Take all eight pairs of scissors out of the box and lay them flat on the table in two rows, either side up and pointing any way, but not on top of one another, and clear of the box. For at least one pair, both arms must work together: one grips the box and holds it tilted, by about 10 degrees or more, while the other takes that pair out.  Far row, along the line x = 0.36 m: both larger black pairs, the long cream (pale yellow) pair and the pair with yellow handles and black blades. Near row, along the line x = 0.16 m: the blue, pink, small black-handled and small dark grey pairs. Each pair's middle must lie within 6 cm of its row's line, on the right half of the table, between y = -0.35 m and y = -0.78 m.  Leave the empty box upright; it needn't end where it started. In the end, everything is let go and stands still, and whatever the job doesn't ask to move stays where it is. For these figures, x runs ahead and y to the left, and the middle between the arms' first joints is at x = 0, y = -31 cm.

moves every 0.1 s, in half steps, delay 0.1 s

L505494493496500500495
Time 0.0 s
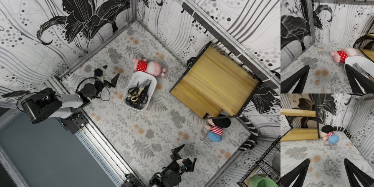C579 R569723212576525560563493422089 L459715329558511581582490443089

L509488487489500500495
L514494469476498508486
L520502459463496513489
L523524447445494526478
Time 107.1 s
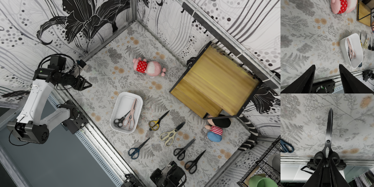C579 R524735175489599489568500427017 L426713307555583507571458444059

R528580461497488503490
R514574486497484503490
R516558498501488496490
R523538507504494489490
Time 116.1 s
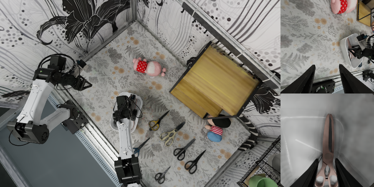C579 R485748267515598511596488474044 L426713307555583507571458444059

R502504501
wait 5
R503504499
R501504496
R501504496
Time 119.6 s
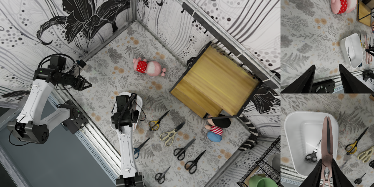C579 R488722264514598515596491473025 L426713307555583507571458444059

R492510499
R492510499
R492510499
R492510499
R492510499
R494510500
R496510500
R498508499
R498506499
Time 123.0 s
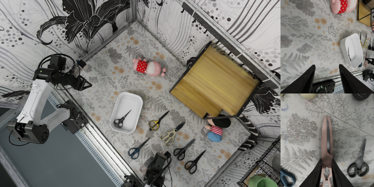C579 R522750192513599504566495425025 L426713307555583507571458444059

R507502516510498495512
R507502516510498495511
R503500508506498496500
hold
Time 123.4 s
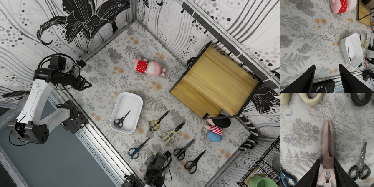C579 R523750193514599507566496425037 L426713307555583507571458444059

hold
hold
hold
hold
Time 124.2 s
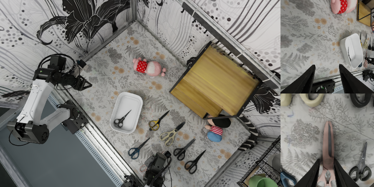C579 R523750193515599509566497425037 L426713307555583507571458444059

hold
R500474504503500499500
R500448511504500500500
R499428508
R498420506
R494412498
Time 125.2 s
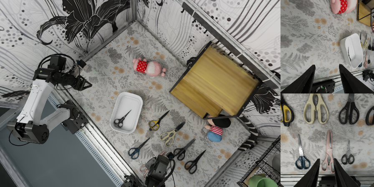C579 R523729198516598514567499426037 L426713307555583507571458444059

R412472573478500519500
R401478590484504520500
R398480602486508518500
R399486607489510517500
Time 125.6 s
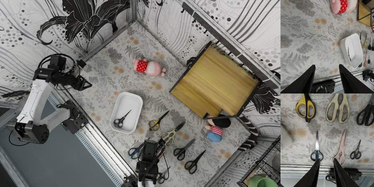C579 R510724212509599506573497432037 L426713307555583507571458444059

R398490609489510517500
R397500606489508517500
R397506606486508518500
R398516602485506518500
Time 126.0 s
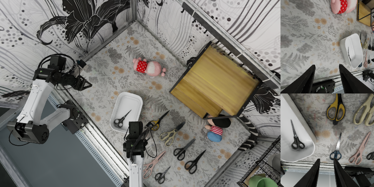C579 R494723232502600503574501433037 L426713307555583507571458444059

R399522600485504518500
R410524583485504516500
R420522570483504515500
R440518543485504511500
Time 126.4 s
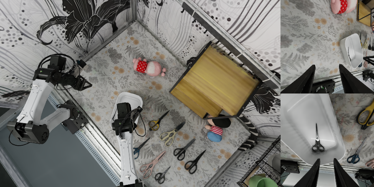C579 R479726251495600501575505434037 L426713307555583507571458444059

R456516526484504509500
R474514501485504505500
R484510492486504503500
R494502489490504503500
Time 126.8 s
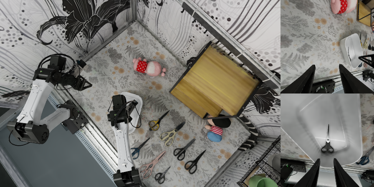C579 R473727258491600499574506434037 L426713307555583507571458444059

R498492493497504503500
R498494495
R498494495
R495494496
R496494494
R496494494
R496494494
R496494494
R496494494
R498496495
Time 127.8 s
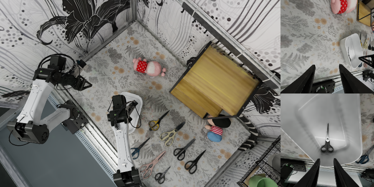C579 R473727258491600498574506433037 L426713307555583507571458444059

R498496495
R499496497
R500496496
R500496496
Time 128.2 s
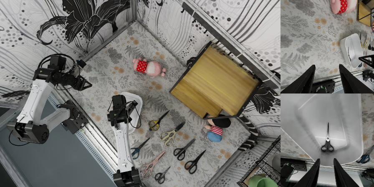C579 R472727257490599498573506432037 L426713307555583507571458444059

R499496497
R499496497
R499496497
R501496498
R501496498
R501496498
R500496500
R500496500
R497500501505500498500
R495504502512500496500
R495528502516500493500
R491548507519500490500
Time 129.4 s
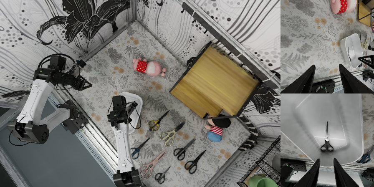C579 R472729256490599498573506432037 L426713307555583507571458444059

R493560519521500489500
R496566526522502487500
R499552530521502489500
R501536530521502491500
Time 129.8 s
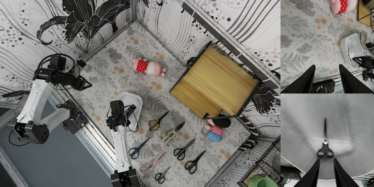C579 R471739254494600501574505432037 L426713307555583507571458444059

R504552523510502491500
R506578511499500491500
R508578507497500492500
R508582501494500493500
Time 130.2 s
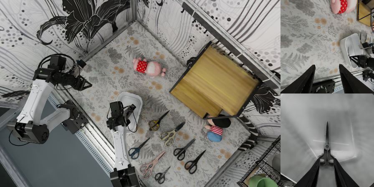C579 R470744256496600506573507432037 L426713307555583507571458444059

R509560499494500493500
R507538503
R505512508501500496500
R504496512506500496500
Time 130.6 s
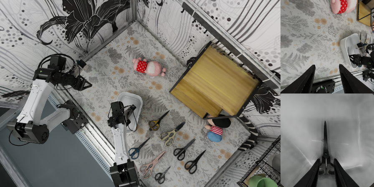C579 R471750255496600503573505432037 L426713307555583507571458444059

R504496512
R504498512
R504498512
R504498512
R504498512
R504498512
R505498510
R505498510
R503498508
R500498504
hold
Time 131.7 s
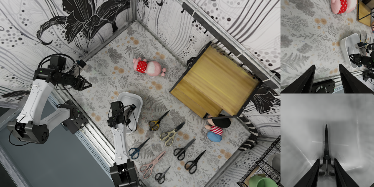C579 R471750257498600505573505432037 L426713307555583507571458444059

hold
hold
R502496501497498501464
R503492503497498501464
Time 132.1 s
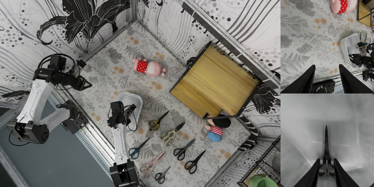C579 R471750257499600506573505432027 L426713307555583507571458444059

R503478503499498502483
R500470494497498501483
R502446490499500502483
R502418490505500504490
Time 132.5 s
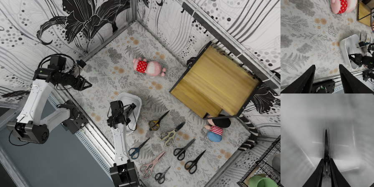C579 R471748258499600506573505432018 L426713307555583507571458444059

R510394485506500502490
R517384479506498500490
R524388471
R532398461495498496490
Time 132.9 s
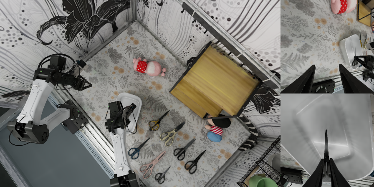C579 R472733257498599511573510433018 L426713307555583507571458444059

R531420463493498495490
R528438466491498495490
R520464471493498497490
R515482478493498497490
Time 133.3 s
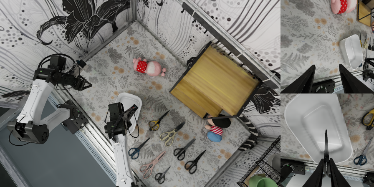C579 R475721254499599511573509432018 L426713307555583507571458444059

R508506484492498499490
R504522491490498498490
R503522493492498499490
R503520493492498499490
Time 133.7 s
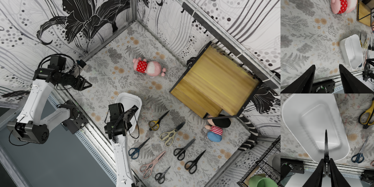C579 R475721253499600510573507432018 L426713307555583507571458444059

R503520493492498499490
R503520493492498499490
R503520493492498499490
R503520493492498499490
R503520493492498499490
R503518493494500500490
R503512493
R502506494
R501504496
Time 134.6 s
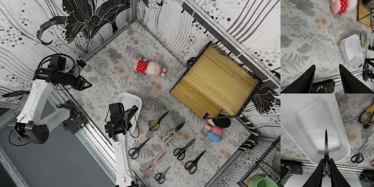C579 R475723252500600507574505433018 L426713307555583507571458444059

R501502498
R501502496
hold
hold
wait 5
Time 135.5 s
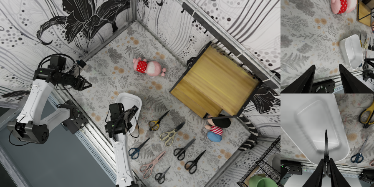C579 R475723251500600506574504433018 L426713307555583507571458444059

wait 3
R508490490503500503490
R519482479507500503490
R542478452507500503490
R556466438512500502490
R575464417514500503490
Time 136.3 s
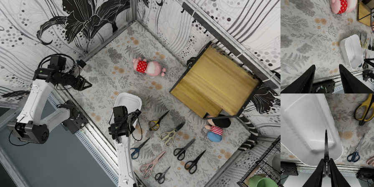C579 R480725245500600503573502431018 L426713307555583507571458444059

R585470406515500501490
R592482396513500501490
R592490394511498500490
R592500396511496498490
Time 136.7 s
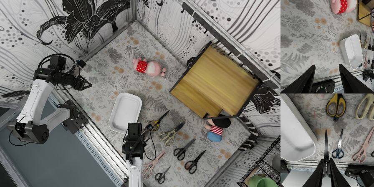C579 R496723226500600504569503428018 L426713307555583507571458444059

R593508397510494497490
R594514395510492497490
R594516395508492497490
R594518395508490495490
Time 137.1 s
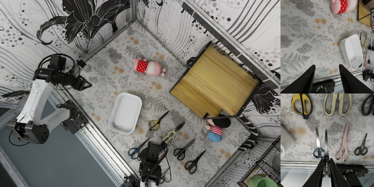C579 R512726205500600505565504424018 L426713307555583507571458444059

R594518395507486494490
R594520395505484493490
R597520394505480493490
R595530393503478499490
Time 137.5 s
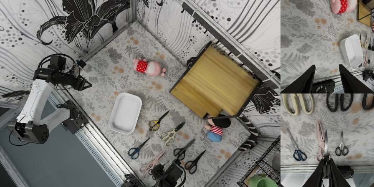C579 R528730185501600505560503420018 L426713307555583507571458444059

R593540392500476504490
R597538404502474501490
R604532414505474493490
R577546446508474490490
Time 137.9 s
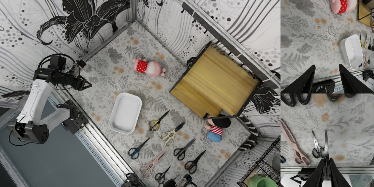C579 R542737165495600503558505418018 L426713307555583507571458444059

R551562473506476490490
R527564496505480491490
R514560503503486493490
R517544506504492491490
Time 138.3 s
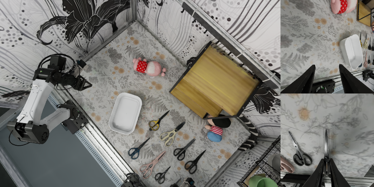C579 R547747158494600504564507423018 L426713307555583507571458444059

R522534509504494491490
R519524507503496493490
R512518507
R515508506503498493514
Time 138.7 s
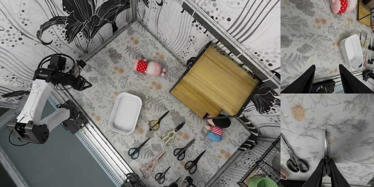C579 R548750158496600505565506424018 L426713307555583507571458444059

R521500506502498490512
R521500506502498490510
R522502504500498489500
R521502502500498489500
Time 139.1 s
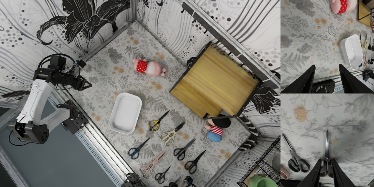C579 R548750159496600506565507425029 L426713307555583507571458444059

R521502502500498489500
R521502502500498489500
R521502502500498489500
R520502503499498491500
R518502503499498491500
R518502503499498491500
R519502501499498491500
R519502501499498491500
R519502501499498491500
R519502501499498491500
R519502501499498491500
R517502500499498491500
R517502500499498491500
R516502502501498492500
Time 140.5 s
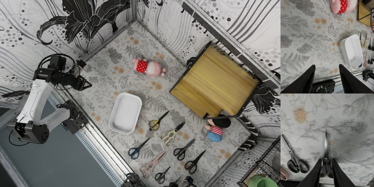C579 R548750159497600506565506425029 L426713307555583507571458444059

R515502501500498494500
R515502501500498494500
R512502502500498494500
R512502502500498494500
R512502502500498494500
R512502502
R512502502
R512502502
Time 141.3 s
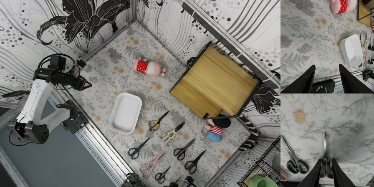C579 R549750159498600506566505425029 L426713307555583507571458444059

R510502502
R508502501
R506500500
R504502500
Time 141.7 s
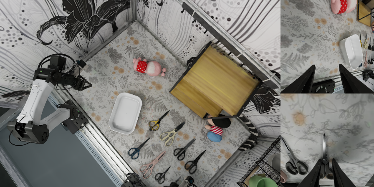C579 R550750159500600506566504425029 L426713307555583507571458444059

R504502501
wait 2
R506478500501500496500
R511454500502500494500
R507434498
R505418498
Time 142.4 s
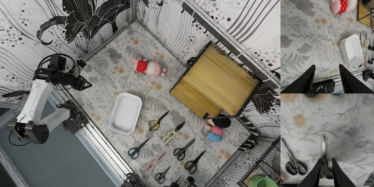C579 R551749159503600506566503425029 L426713307555583507571458444059

R496408505
R486406509502500507500
R483390528501500509516
R483378543501502509516
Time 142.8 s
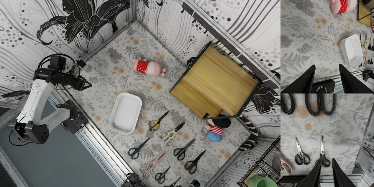C579 R555736159508600506567500425033 L426713307555583507571458444059

R483394549500502517520
R480416541497506525511
R475444527496508528511
R471458519494508526505
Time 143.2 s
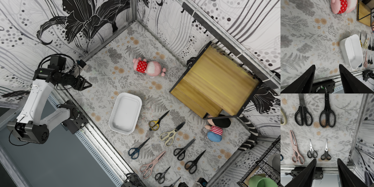C579 R558721167507600507568501427056 L426713307555583507571458444059

R471470508497508518500
R474476501498506512500
R478482496500504506500
R484480496500504500500
